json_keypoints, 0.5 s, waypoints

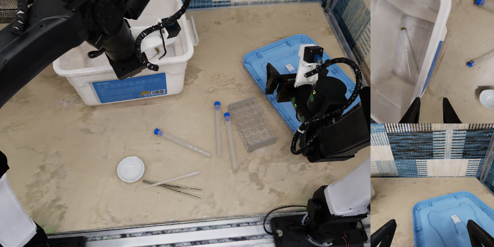R 368 -305 126, 99 4 -12, 3 -100 -3, 94. L 335 69 212, 37 -9 -92, -87 -38 -32, 30. Camera -119 -1 714, 51 -5 -86, -9 -100 0
{"right": {"points": [249.3, -309.2, 140.5, 366.3, -247.6, 127.6, 370.3, -361.5, 124.0]}, "left": {"points": [290.0, 79.8, 323.2, 313.4, 59.8, 204.5, 356.7, 78.6, 220.3]}}

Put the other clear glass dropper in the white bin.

{"right": {"points": [249.3, -309.1, 140.4, 366.4, -247.7, 127.7, 370.3, -361.5, 124.1]}, "left": {"points": [152.9, 46.4, 224.6, 146.2, -4.9, 113.4, 194.3, 7.6, 115.9]}}
